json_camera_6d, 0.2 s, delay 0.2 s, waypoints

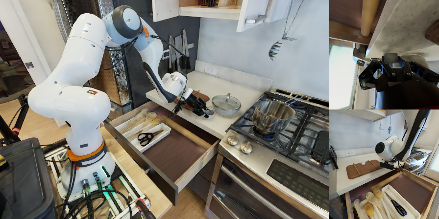R 263 26 980, 78 62 9, 36 -56 75, 55. Camera 627, -3 -81 -58
{"arm": {"position": [0.263, 0.026, 0.980], "rotation": [-0.511, 0.555, 0.657, 0.358, -0.557, 0.749], "gripper": 0.055}}

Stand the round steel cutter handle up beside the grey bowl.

{"arm": {"position": [0.262, 0.027, 0.979], "rotation": [-0.515, 0.556, 0.652, 0.357, -0.553, 0.753], "gripper": 0.015}}
